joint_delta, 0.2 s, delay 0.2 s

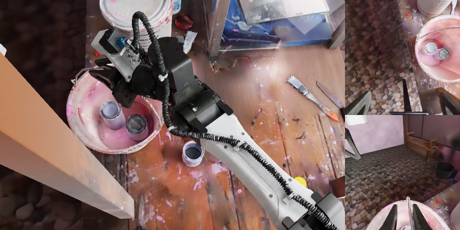R joints 46 123 112 -4 -30 -4, 379 201 308, 23 95 -23, 97 -25 -7, 21. L joints 12 78 98 -84 7 11, 277 349 316, 45 -3 -89, -1 -100 2, 94. Camera 89 6 863, 36 6 -93, 16 -99 0

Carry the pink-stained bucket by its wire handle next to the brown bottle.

R506467469487527467499
